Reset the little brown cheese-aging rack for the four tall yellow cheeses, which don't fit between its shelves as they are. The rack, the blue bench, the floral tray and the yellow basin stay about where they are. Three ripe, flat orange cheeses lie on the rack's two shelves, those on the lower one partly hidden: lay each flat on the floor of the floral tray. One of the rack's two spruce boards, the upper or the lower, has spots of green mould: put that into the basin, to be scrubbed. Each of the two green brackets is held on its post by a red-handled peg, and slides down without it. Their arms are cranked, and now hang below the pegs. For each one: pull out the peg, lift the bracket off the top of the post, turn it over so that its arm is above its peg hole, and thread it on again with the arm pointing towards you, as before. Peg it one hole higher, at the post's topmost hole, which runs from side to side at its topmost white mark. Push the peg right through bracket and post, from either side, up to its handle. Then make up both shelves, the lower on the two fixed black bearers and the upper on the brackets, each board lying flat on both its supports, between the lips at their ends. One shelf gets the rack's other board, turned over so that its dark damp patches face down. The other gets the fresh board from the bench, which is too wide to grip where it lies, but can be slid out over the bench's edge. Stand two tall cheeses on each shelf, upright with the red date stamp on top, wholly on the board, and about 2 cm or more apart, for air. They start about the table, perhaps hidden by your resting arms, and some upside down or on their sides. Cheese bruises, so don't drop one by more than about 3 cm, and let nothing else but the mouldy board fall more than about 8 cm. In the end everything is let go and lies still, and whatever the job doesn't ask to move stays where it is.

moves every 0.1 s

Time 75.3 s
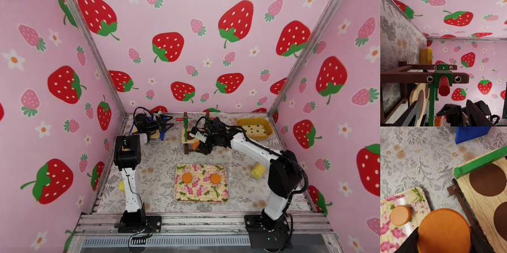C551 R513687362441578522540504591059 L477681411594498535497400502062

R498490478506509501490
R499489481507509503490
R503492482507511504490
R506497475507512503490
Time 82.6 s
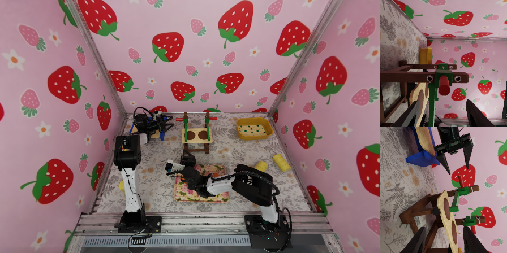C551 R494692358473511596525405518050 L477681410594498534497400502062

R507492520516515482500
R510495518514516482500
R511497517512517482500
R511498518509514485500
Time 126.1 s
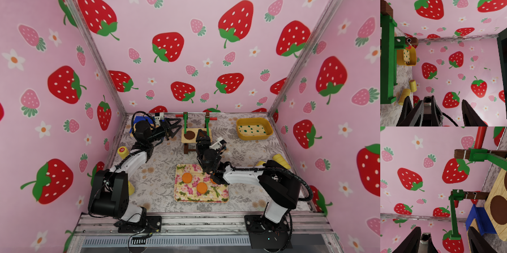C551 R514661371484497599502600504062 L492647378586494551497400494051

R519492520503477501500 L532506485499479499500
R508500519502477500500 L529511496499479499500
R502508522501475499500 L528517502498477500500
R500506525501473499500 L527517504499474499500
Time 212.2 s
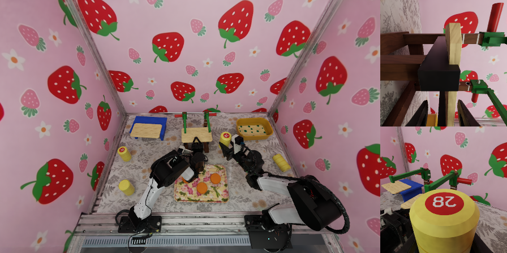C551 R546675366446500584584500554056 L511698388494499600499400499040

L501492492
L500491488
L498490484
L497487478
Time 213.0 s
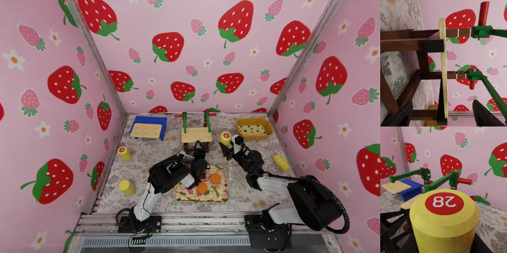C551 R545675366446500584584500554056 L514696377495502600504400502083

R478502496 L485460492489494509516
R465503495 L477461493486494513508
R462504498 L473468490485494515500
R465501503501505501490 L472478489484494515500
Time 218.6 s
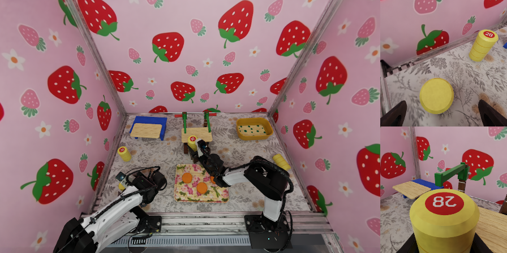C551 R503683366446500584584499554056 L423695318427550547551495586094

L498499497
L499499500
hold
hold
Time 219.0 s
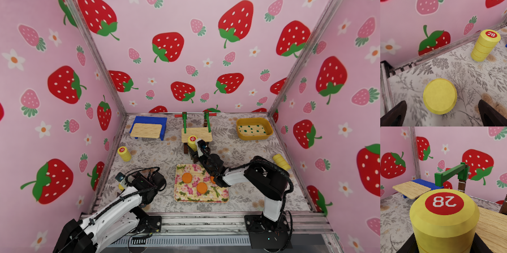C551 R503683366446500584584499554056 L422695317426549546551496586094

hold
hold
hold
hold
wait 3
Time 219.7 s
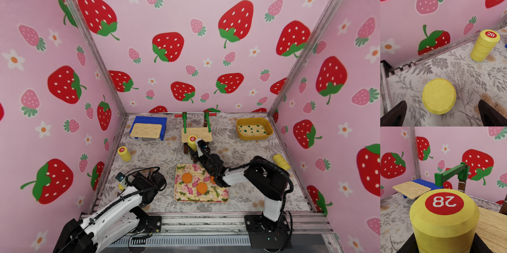C551 R503683366446500584584499554056 L422695318426550546551496586094

hold
R500500506 L497506500
R499500513 L494514500
R499501519 L492521500
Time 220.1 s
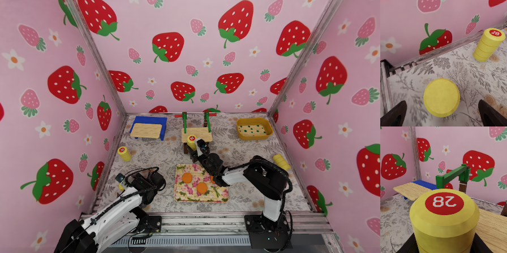C551 R502682368446499584584500554056 L421698317425549544550497587094

R500503522 L493523502
R503506523 L495523507502503499500
R503508523498500498490 L496523510502503499500
R501508522497500498490 L497524513502503500500
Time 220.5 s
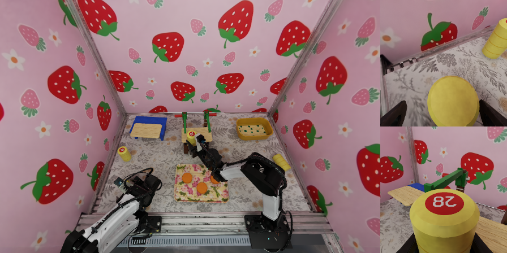C551 R502681375446497584584500554056 L417706316424549543548497588094

R501509521497499498490 L498523515502504500500
R501508521497499498490 L500519515502504499500
R501509521497500498490 L501514515503504499500
R501509522497500497490 L504507514503504498500
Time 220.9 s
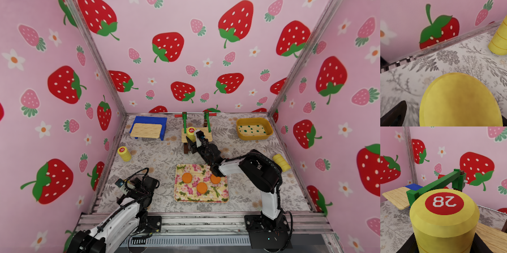C551 R501681381446498584584500554056 L415713317424548543549499587094

R501509522497500498490 L505504512503504497500
R501509520497500498490 L505501509502503497500
R501509519497500498490 L504502506501503497500
R500509517497500498490 L504503505501502497500
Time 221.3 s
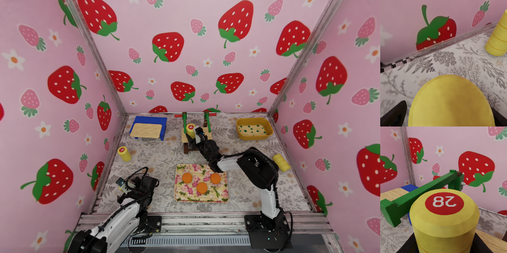C551 R500682387446498584584500554056 L415713319424547545550498587094

R500508517497500498490 L504503504501502497500
R500508517497500498490 L504502503501502497500
R500508517497500498490 L503502502
R501509517497500498490 L502501501
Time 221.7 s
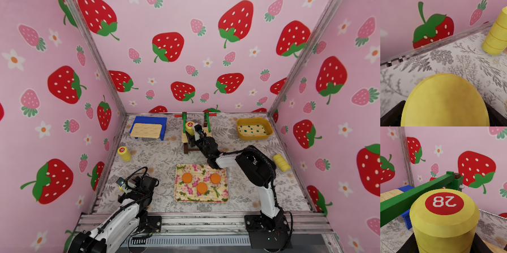C551 R499682391446498584584500554056 L416713320426549546551496586094

R500509516497500498490
R500509516497499498490
R500509516497499498490
R500509516497499498490
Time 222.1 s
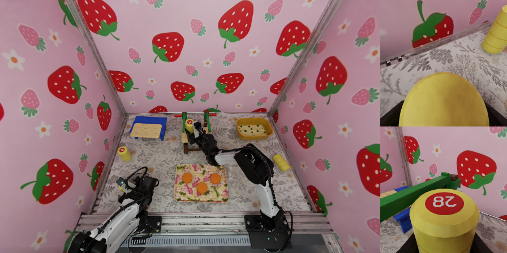C551 R499682395446498584584500554056 L416713320426549547551495586094

R499509514497500498490
R499509510497499498490
R499509505497499498490
R501509503497499498490
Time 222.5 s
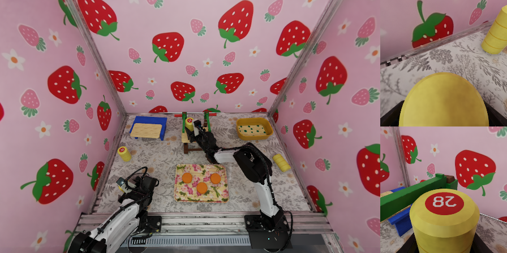C551 R499682399447499585585500553056 L416713320426549547551495586094

R499511502497499499490
R499514501497499499490
R498514501497499499490
R498514501497499499490
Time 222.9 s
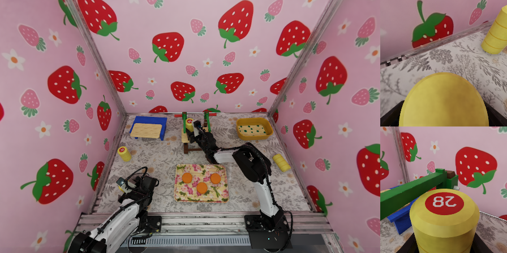C551 R499684399447500585585500553056 L416713320426549547551495586094

R498512501
R499507501
R499504500
R499504500
R500504500
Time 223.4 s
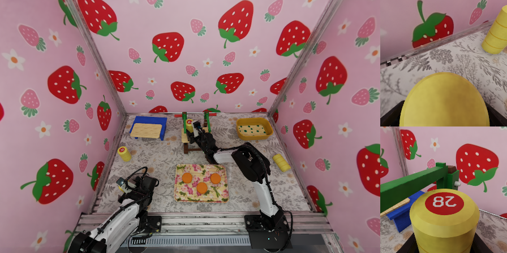C551 R499686399447501585585500553056 L416713320426549547551496586094

R500504500499500500527
R499504500499500500527
R499506500499500499518
R500515499496500497500
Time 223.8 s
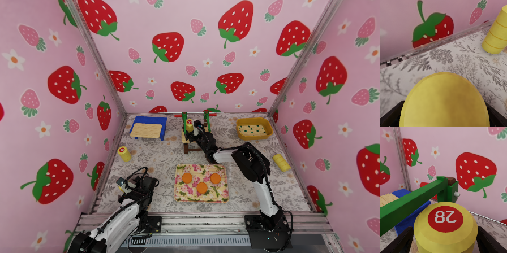C551 R498682399447496584585500553081 L416713320426549547551496586094

R501519499495500496500
R501519499495500496500
R501518499495500496500
R501517499495500497500
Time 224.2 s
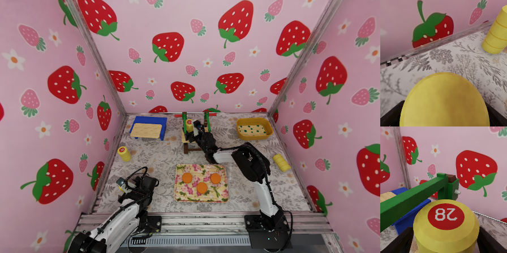C551 R498683399447497584585500553082 L416713320426549547551496586094

R501514499496500497500
R501511499497500498500
R501507499
R501502499
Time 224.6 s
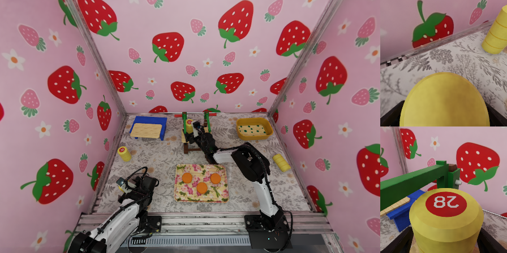C551 R498687399447502584585500553082 L416713320426549547551496586094

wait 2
R500497500
R500497500
R500497500
R500497500
R500497500
R500497500
R500497500
R500497500
R500498500
R500498500
R500498500
R500498500
R500498500
R500498500
R500498500
R500498501
R500498500
R500498500
R500498500
hold
R504498495 L500500500500500500460
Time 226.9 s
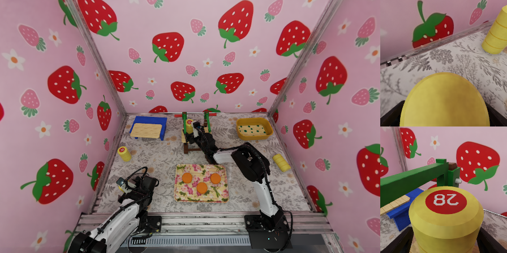C551 R498687399447502584585500553082 L416713320426549547551496586085

R507497489 L500500500500500500460
R510496484 L500500500500500500472
R511488482 L500500500499500500491
R513480479503500502500 L500500500499500500492
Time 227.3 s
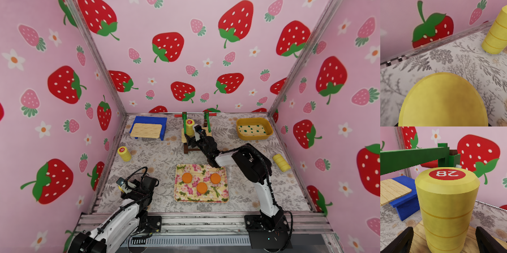C551 R501691394446505584584499554082 L416713320426549547551495586056

R515479476503500503500 L500500500499500500492
R515477469504501503500
R512476463504501503500
R518479462502504500513 L500491500
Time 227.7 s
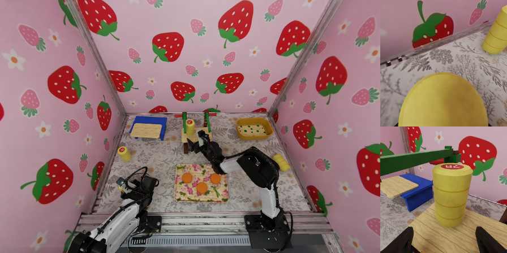C551 R505690385445506583583499555082 L416713320426549547551495586056

R526484466500506497513 L500482500
R527487479499508497507 L501479502500500500487
R534495490497510493500 L503476506500499497490
R538507494493511489500 L505474509500498494490
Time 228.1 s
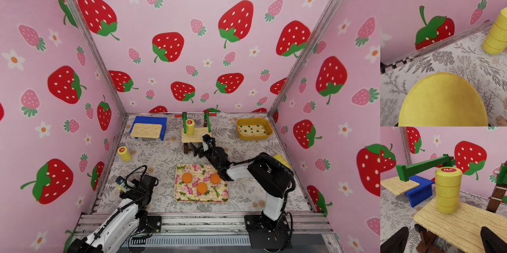C551 R512686374449508585586498552094 L416709319427551545552499586056

R543515494491511487500 L506474509500498492490
R546518493490511485500 L508479510499497489490
R549520494490512485500 L510484509497496486490
R550523491490511484500 L512488510496495484490
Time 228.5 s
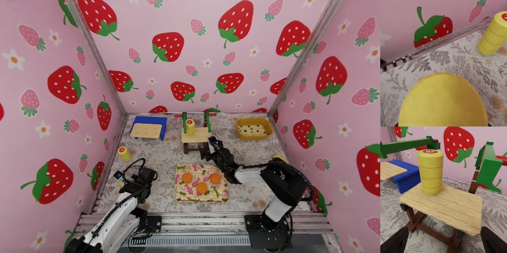C551 R522689372456519588589494546094 L418704321430559541550498587056

R537518494492509487500 L510491509499496487490
R537519492492508487500 L510491510500496486490
R539519489492508487500 L511490510499496485490
R547522485491509485500 L513486513499495483490
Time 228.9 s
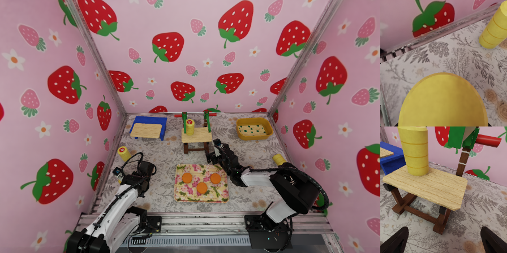C551 R534695368465531589591487540094 L421703322438571533545498589056

R538516489493508488500 L512487513501496487490
R538517492492509486500 L513489512500495486490
R541521493490509485500 L514490511499494483490
R544522492489510484500 L513486513500494483490
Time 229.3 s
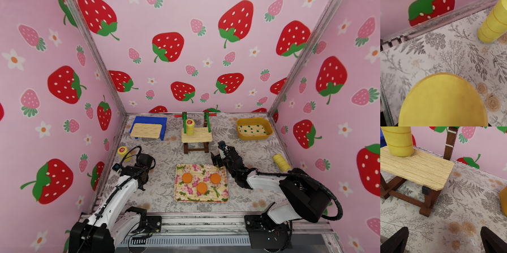C551 R542698365473538588592482536094 L424702324445579527541498591056

R548523496487511482500 L516485517500493480490
R549524500485511480500 L519487518499492478490
R539519501487509483500 L516490514499493482490
R538513507487508484500 L518492515499493480490
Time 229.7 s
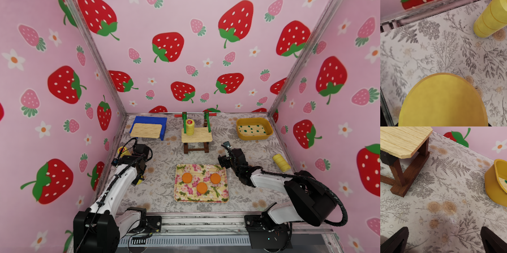C551 R556706365489553584592473529094 L428698329458588520533494594056

R538508513486508483500 L520493517499492478490
R531505512489507486500 L516493515500493482490
R531509512486507486500 L517495517501493482490
R531514508484506486500 L517496516501493482490
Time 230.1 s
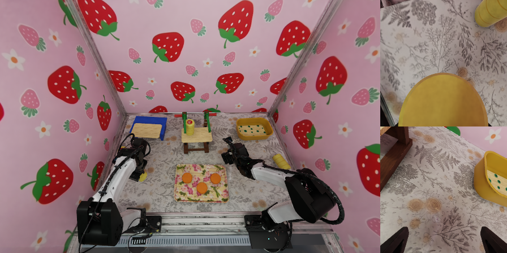C551 R564707370501562579590466525094 L432699333473595513525494597056

R533513511484506486500 L516496517500492481490
R526509506488504489500 L513495515502494486490
R521507501489503490500 L512495513503495487490
R520507500489503491500 L511496512503496488490
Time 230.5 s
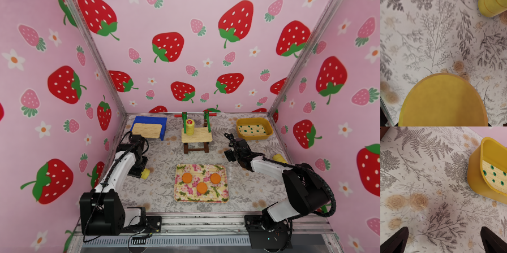C551 R570708372509568573589462525094 L434699335482598510520493598056

R521505502490503492500 L510496513502496489490
R521504503491503493500 L509496514502496490490
R518504500491503493500 L509495513503496491490
R516504500492502494500 L508494513503496491490
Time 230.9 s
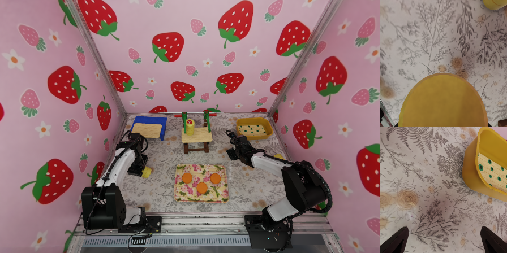C551 R575709374514572568588460525094 L436701337489599508516494599056

R515503501492502494500 L507494512504496491490
R516503501492502494500 L507494513504496491490
R514502501493502494500 L507494512504497492490
R511502499494501495500 L506493511504498494490
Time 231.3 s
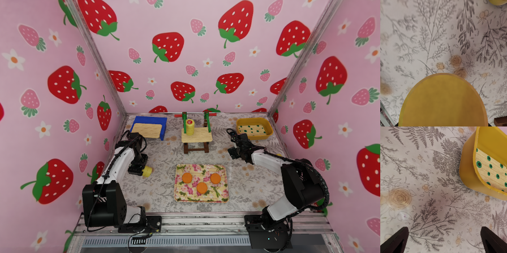C551 R578710375517575564587459525094 L437701338494600507513494599056

R509502498495501496500 L506492511504498495490
R508502498496501496500 L505492510504498496490
R507501499497501497500 L504492510504498496490
R507500499497501497500 L504493509504498496490
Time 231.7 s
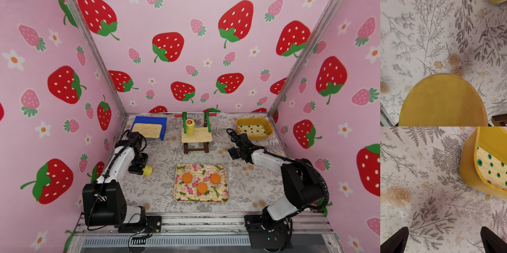C551 R578710374518576563587458526094 L437701339496600508512493599056

R507500499497501497500 L503494507503499497490
R506500500498501497500 L502496504502499498490
R505500499498501497500 L501498502
R503501499
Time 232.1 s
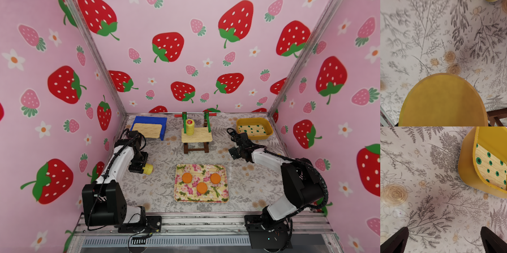C551 R579710374520577561586457526094 L438699340498600509511491599056

hold
hold
hold
R515500503495502498500 L504504508500497494490
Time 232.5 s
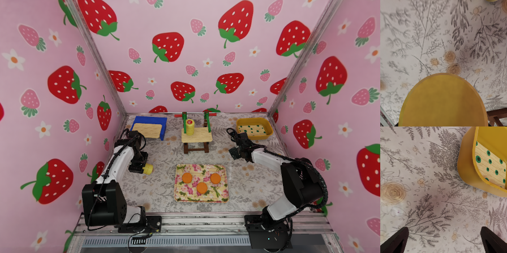C551 R580710374521577560586456526094 L438699340499600510511491599056

R529501506488505495500 L507509516499494487490
R530502506488505495500 L508510516498494487490
R532504500484505495500 L510512518498493484490
R535508492480504495500 L512510520499493482490
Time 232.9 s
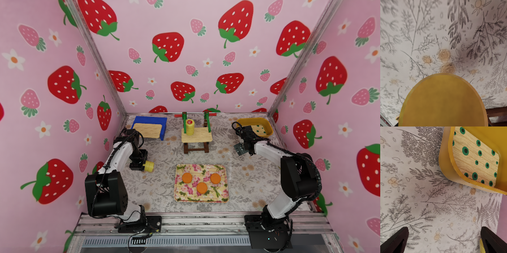C551 R591709378529581550586454524094 L439703345510599507502492600056

R529507491482503496500 L511508517499493483490
R533506488481504497500 L511509518499493482490
R534506484479504497500 L513509519499492481490
R528505486481503498500 L512508517499493482490
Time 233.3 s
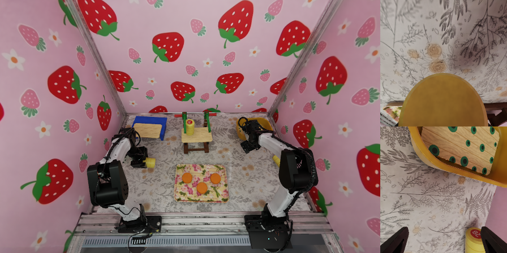C551 R601708378535586537585455525094 L440705351523597507494494600056

R531505482479503499500 L511508518499492482490
R533504477477504500500 L511508517499492480490
R528503479479503501500 L510506515500493482490
R529502475478504502500 L509512512500494484490
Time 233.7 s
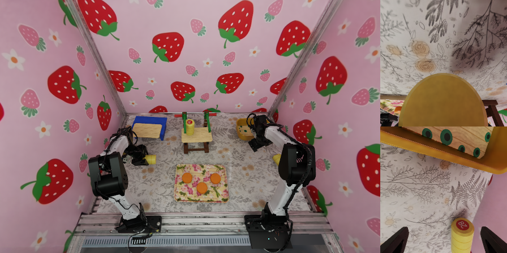C551 R614707376539590518587457527094 L440709357537592510483497599056

R529502470477503504500 L510517509500495486490
R524502472479503504500 L510517507500497488490
R524501469479503505500 L510519503499498491490
R519500469479503506500 L510517498499499493490
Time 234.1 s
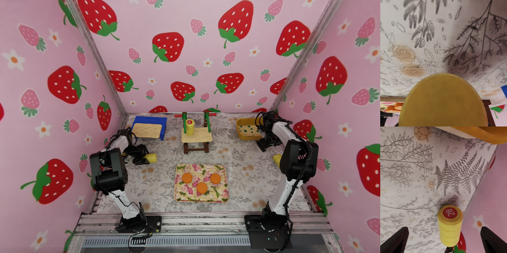C551 R624706371539592503588462527094 L440713360542590512480496598056

R516499470480502506500 L510516494498500494490
R510501475484502506500 L510513493497500494490
R506501475486501506500 L510512493497500494490
R503501477487501506500 L510512492497500494490
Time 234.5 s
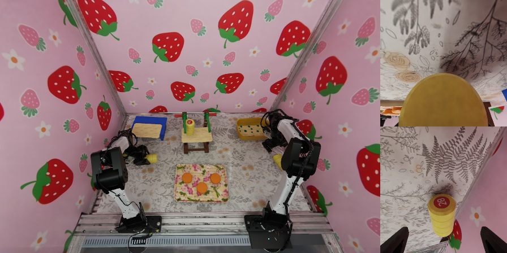C551 R631704367536593489590468529094 L441716361542590513480495598056

R503501480488501506500 L510512491497500494490
R502501482489501506500 L510511490497500494490
R500502483490501506500 L510510490497500494490
R497502484491500506500 L510508491497500495490
